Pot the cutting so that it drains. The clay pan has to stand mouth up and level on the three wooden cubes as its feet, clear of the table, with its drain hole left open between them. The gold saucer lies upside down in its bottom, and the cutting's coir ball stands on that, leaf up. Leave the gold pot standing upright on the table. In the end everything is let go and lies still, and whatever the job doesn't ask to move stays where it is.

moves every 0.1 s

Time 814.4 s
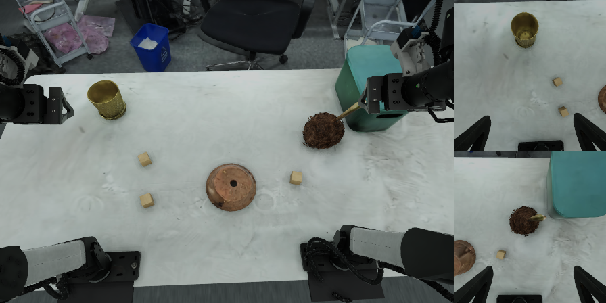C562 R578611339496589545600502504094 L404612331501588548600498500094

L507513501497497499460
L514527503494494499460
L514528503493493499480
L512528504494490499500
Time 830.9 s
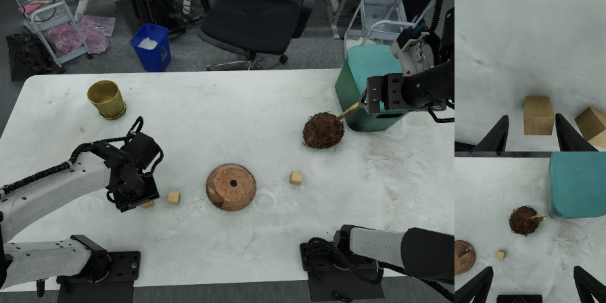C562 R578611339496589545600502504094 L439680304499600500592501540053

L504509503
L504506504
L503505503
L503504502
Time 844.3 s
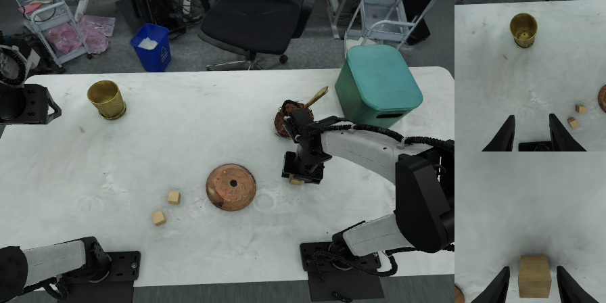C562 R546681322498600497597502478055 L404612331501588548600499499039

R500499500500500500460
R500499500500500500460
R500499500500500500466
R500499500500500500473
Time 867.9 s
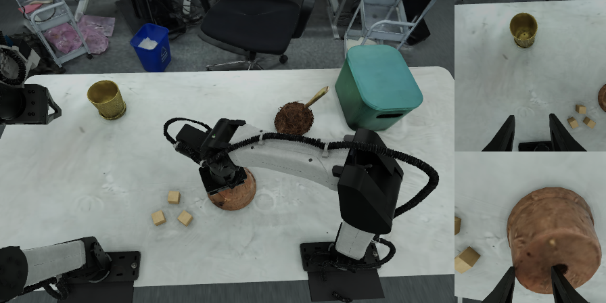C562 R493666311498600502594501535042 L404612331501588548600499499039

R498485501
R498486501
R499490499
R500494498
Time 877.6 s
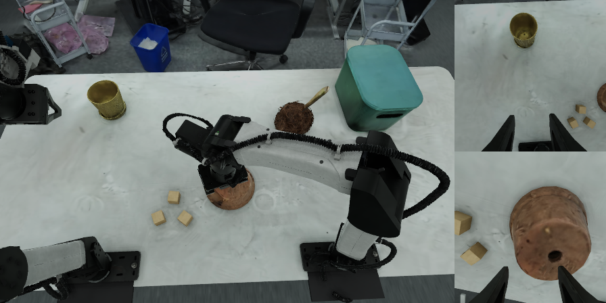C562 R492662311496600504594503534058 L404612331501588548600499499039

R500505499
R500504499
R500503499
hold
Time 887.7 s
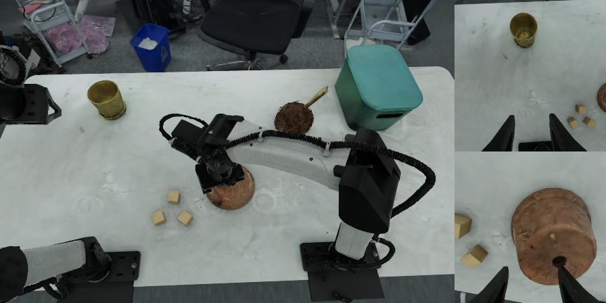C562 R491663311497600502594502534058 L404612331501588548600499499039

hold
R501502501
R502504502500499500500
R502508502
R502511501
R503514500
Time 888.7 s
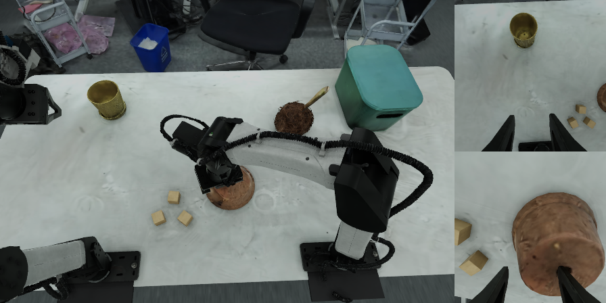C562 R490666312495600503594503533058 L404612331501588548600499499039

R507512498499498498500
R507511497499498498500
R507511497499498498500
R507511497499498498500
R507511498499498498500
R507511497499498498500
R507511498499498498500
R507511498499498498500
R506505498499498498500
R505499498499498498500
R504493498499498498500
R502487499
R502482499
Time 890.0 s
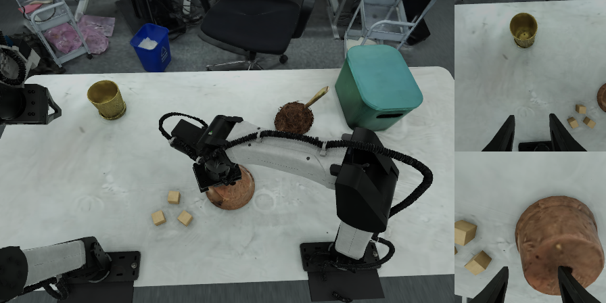C562 R488664313493600505594505534058 L404612331501588548600499499039

R504481498498498497500
R510491494497498495500
R514500492497498494500
R517507490497498494500
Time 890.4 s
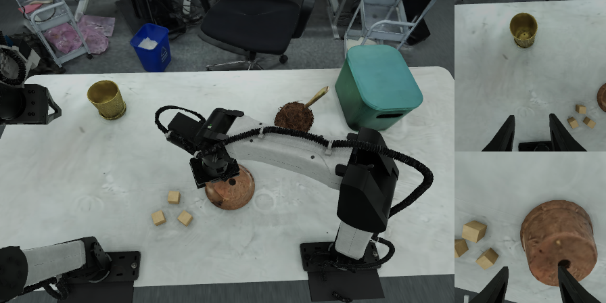C562 R487660314492600505594506534058 L404612331501588548600499499039

R517508491497498494500
R519511490497498494500
R518510490498498495500
R516508491498498496500
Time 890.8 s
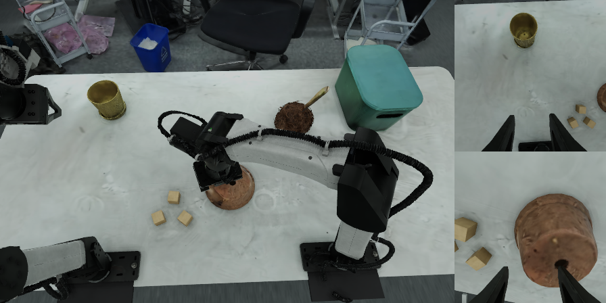C562 R490663312496600503594503533058 L404612331501588548600499499039

R511503494
R508499496
R507498496
R507499496
R507499496
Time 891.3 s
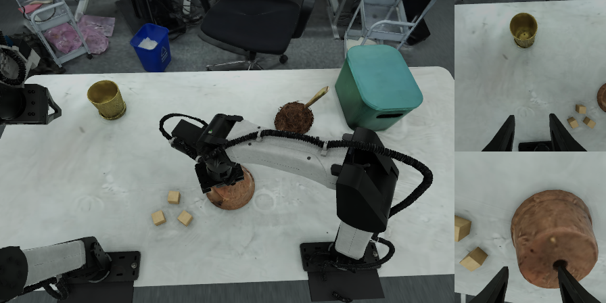C562 R491664312498600502594501533058 L404612331501588548600499499039

R506497497
R503494499
R501493500
R501496500
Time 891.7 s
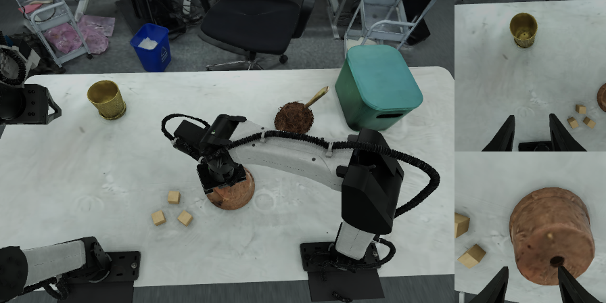C562 R492663311497600503594502535058 L404612331501588548600499499039

hold
R502502499
R502502500
R501501500
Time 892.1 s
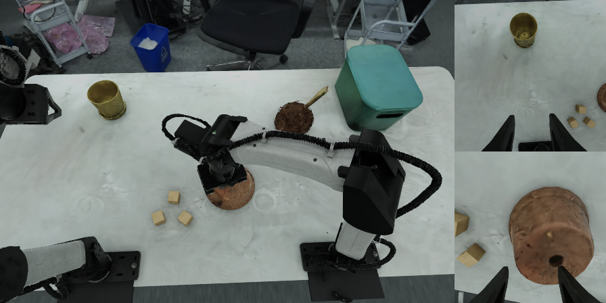C562 R492663311497600503594502535058 L404612331501588548600499499039

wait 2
R500502500500501500500
R500504500
R500508500
R499510501
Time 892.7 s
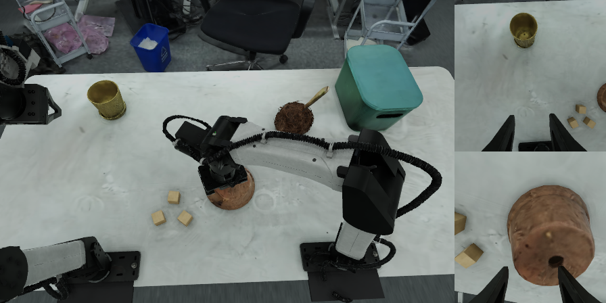C562 R493665311498600502594501535058 L404612331501588548600499499039

R498510502
R497510503
R497511503
R497512502
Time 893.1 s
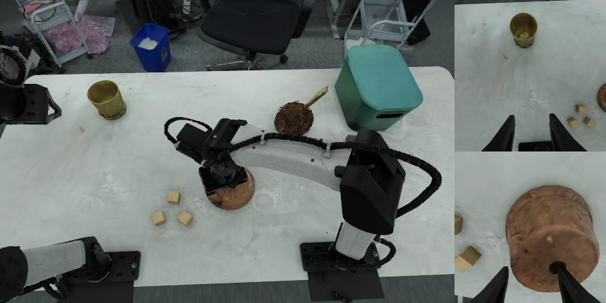C562 R493666311497600503594502535058 L404612331501588548600499499039

R497511502
R499511501
R499511501
R499511501
R499511501
R499511501
R499511501
R498511501
R499511501
R499505501
R499499501
R499492500
R498487501
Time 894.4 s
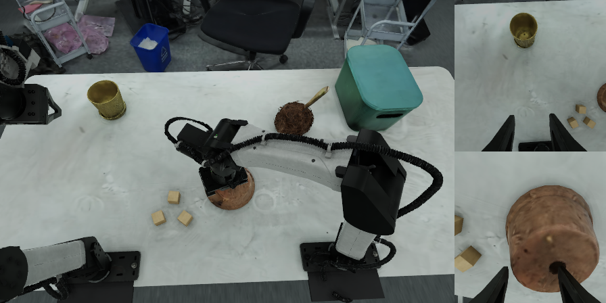C562 R493666311497600503594502535058 L404612331501588548600499499039

R499481500
R499476500
R500483499
R501491499
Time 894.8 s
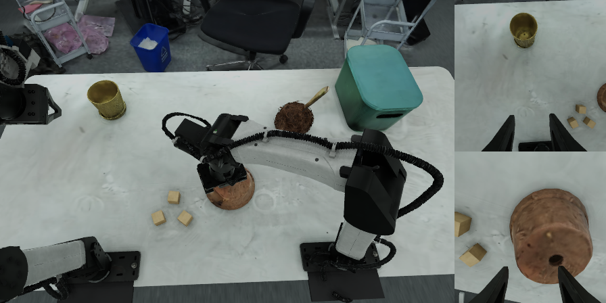C562 R492663311496600503594503535058 L404612331501588548600499499039

R501498498
R500500498
R500503499
R500503498
R500503498
R500503498
R500503498
R500503498
R500503499
R500502499
R500502499
R500502499
R500502500
R500502500
R500502500
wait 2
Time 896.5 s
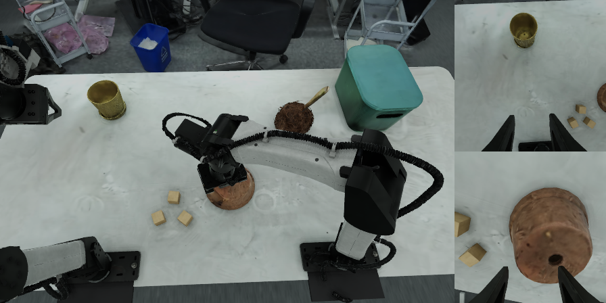C562 R492663311496600503594502535058 L404612331501588548600499499039

hold
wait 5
R500504500500501499500
R499506500
R499509500
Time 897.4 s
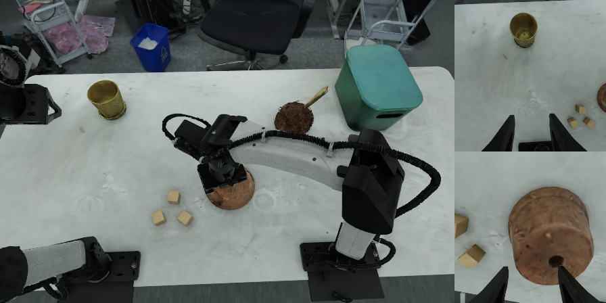C562 R492664311497600502594502534058 L404612331501588548600499499039

R499511501
R499511501
R497510502
R496509503
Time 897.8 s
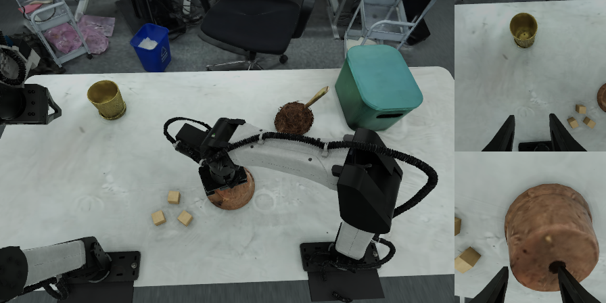C562 R493666311499600502594501533058 L404612331501588548600499499039

R497511502
R498511502
R498511502
R498511502
R498511502
R498511502
R498511502
R498511502
R498511502
R498511502
R504509497501498501500
R510508493501496501500
R517508488501494500500
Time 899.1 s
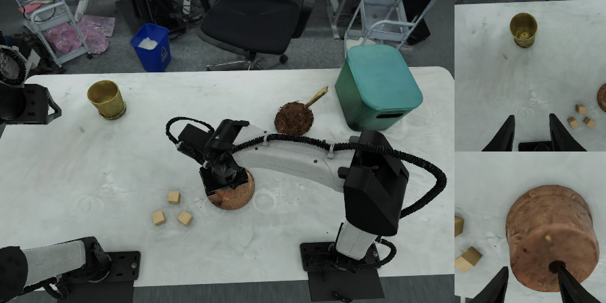C562 R493666311495600504594504534058 L404612331501588548600499499039

R521508485500492498500
R521509485498492496500
R525510482497492494500
R527510481496492492500
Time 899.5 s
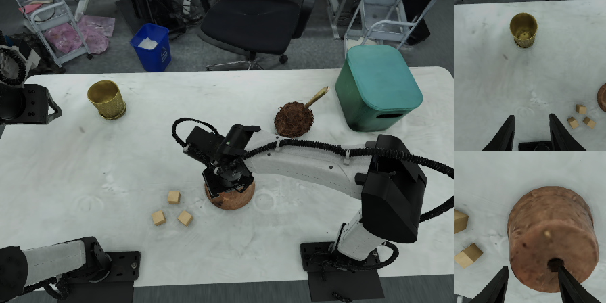C562 R494666310489599507592507538058 L404612331501588548600499499039

R529510479496492492500
R529510479495493491500
R530510479495493490500
R530510479495494490500
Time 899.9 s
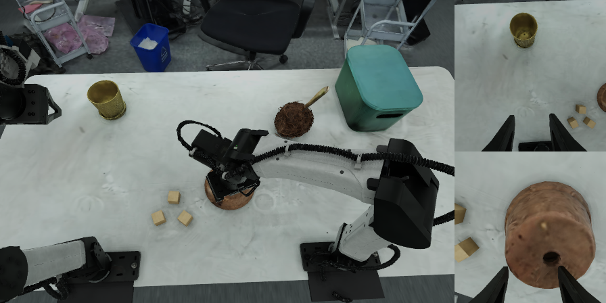C562 R496666309488599508591508541058 L404612331501588548600499499039

R530510478494494490500
R531510478494494490500
R528510480494494490500
R526510481494495490500
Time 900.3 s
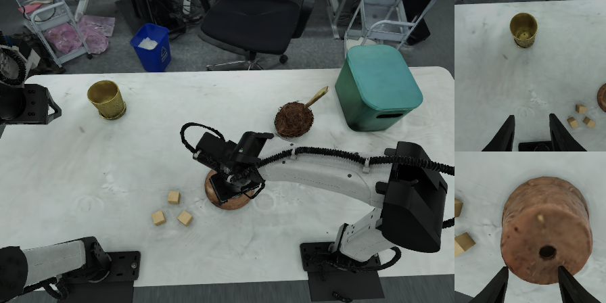C562 R498666308488599508590508543058 L404612331501588548600499499039

R525510482494496490500
R525510482494496490500
R524510482494496490500
R524510482494496490500
R524510482494497490500
R524510482494497490500
R524510482494497490500
R524510482494497490500
R524510482494497490500
R524510482494497490500
R524510482494497490500
R520503485494497490500
R516496488494497490500
R512489491494497490500
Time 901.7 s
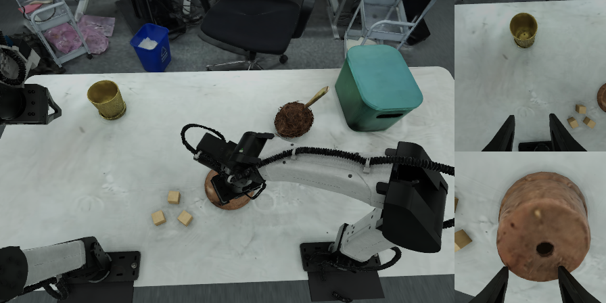C562 R500666307491599506590505544058 L404612331501588548600499499039

R505482496495497492500
R496469501497497496500
R494460502498497498500
R489459504498499499500
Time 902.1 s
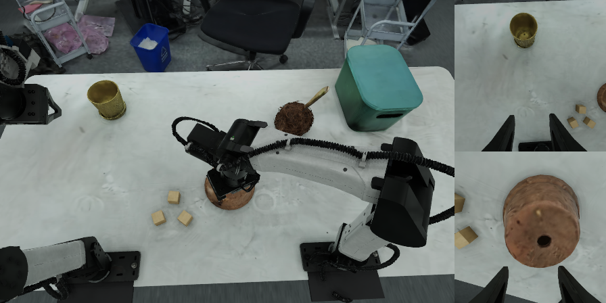C562 R497658308495600505590503543058 L404612331501588548600499499039

R487463504498502498500
R491482502497502497500
R497497500497503497500
R502506497497502497500
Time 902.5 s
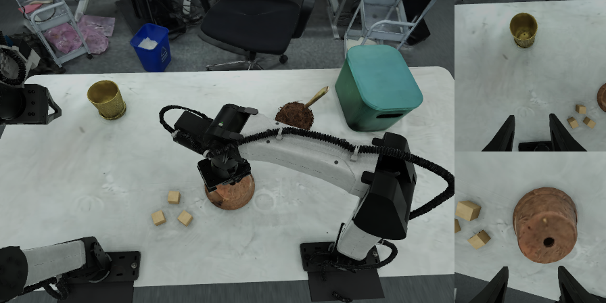C562 R493654310496600504591502542058 L404612331501588548600499499039

R500505498498502498500
R500504498
R499505499
R499506499
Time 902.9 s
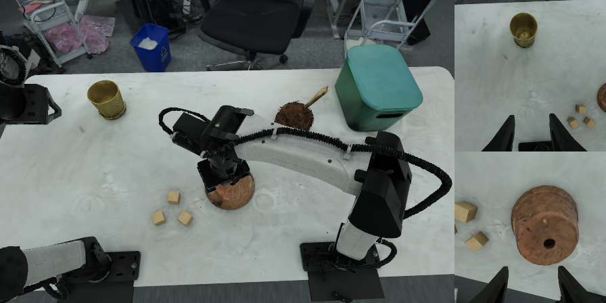C562 R493655310498600503591501540058 L404612331501588548600499499039

R499508499
R499508499
R497506500
R496503501
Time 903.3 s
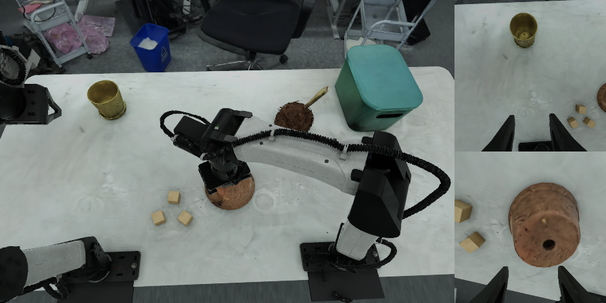C562 R494657310499600502591500540058 L404612331501588548600499499039

R496501501
R497501500
R497501500
R497501500
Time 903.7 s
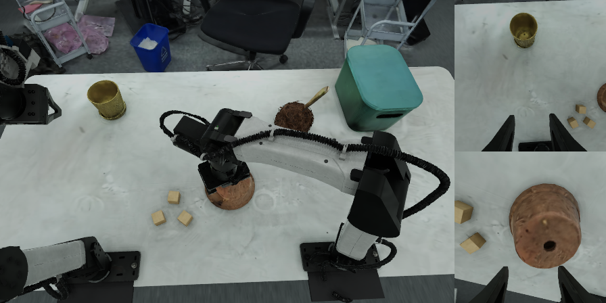C562 R493657310498600503591500540058 L404612331501588548600499499039

R498501500
hold
hold
hold
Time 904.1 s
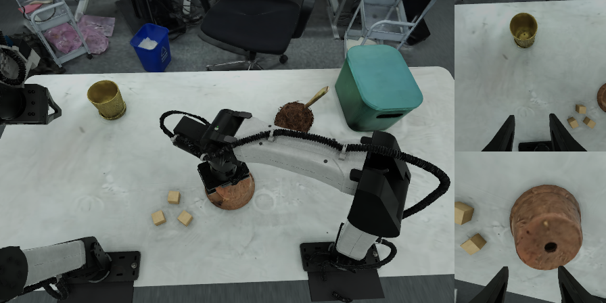C562 R493658310498600503591501540058 L404612331501588548600499499039

hold
R499504500
R499507500
R499509500
R498510501500500501500
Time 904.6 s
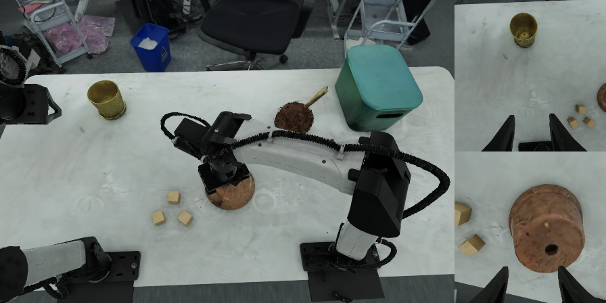C562 R493660310498600503591501540058 L404612331501588548600499499039

R497510501
R497510501
R496509501
R497506501
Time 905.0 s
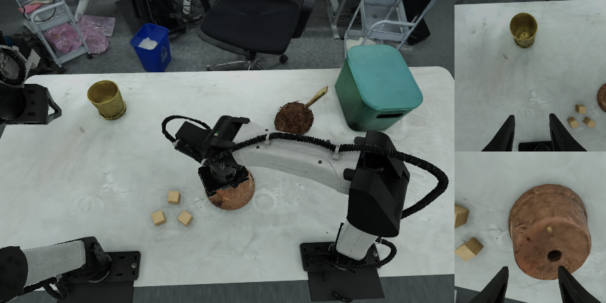C562 R493663310497600503591501540058 L404612331501588548600499499039

R497503501
R498501501
hold
hold
R499503500500499501500
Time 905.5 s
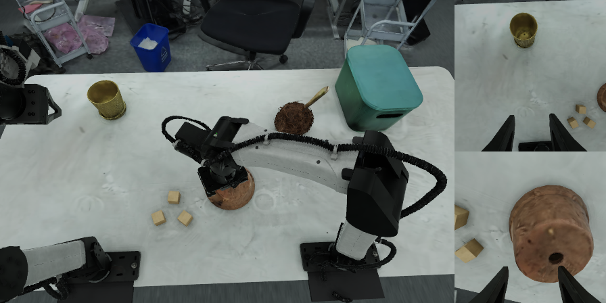C562 R492663310497600503591502540058 L404612331501588548600499499039

R499504501
R500505501
R499504501
R499506500
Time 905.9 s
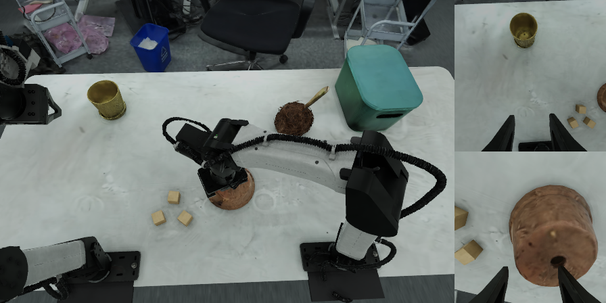C562 R492665310496600503591502540058 L404612331501588548600499499039

R499508500
R500510501
R499510501
R498509501
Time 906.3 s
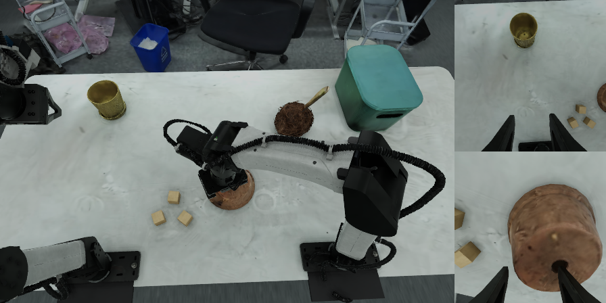C562 R492666310496600503591502540058 L404612331501588548600499499039

R499512501
R500512501
R499512501
R499512500
R499512500
R499512500
R499512501
R499512501
R500512501
R499512500
R499506500
R499500500
R500494500
R499488500
R499482501
R498476501
R500481500
R502489498
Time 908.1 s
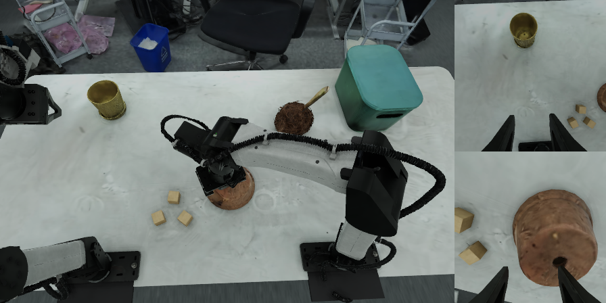C562 R491663311495600504591503540058 L404612331501588548600499499039

R505497497
R504499497
R505502498
R505502498
R504501498
R502499499
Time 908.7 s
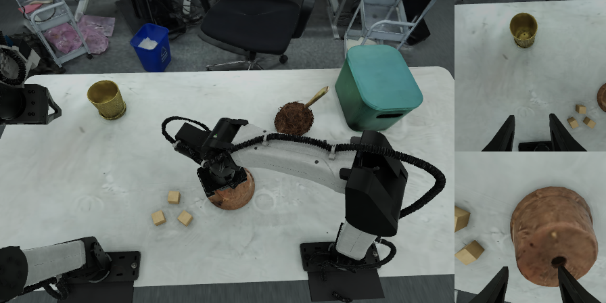C562 R492664310496600503591503540058 L404612331501588548600499499039

R501498499
R501499499
R501499499
R502499499
R501499500
R501498500
R500498500
R500498500
R500498500
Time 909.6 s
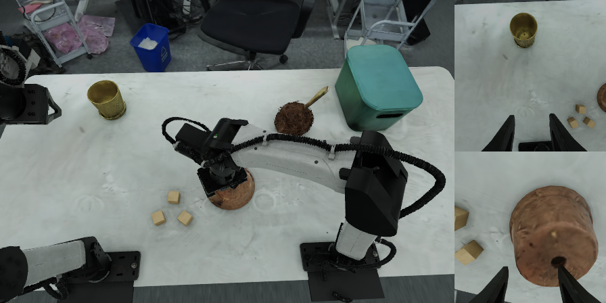C562 R492664310496600503591502541058 L404612331501588548600499499039

R500498500
R500498500
R500498500
R500498500
R500498500
R500498500
R500498500
R500498500
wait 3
R500498500
hold
R501499500501500499500
R503499500
R502503500
R502506500
R502509500
R502512501
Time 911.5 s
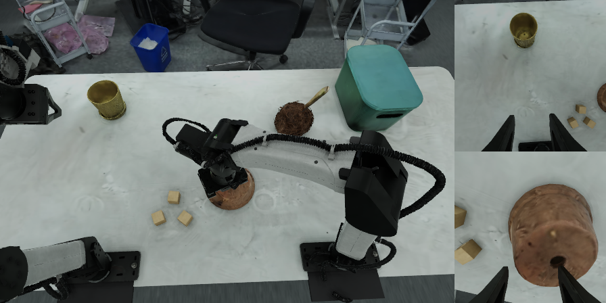C562 R493665310497600502591501541058 L404612331501588548600499499039

R500513502
R497514503
R496512503
R496511503
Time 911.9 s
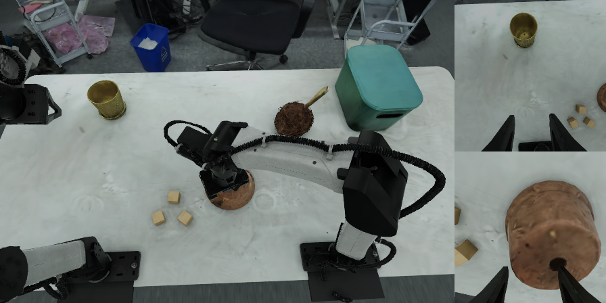C562 R493666309498600502591501541058 L404612331501588548600499499039

R497510503
R498510502
R498510502
R498510502
R498510502
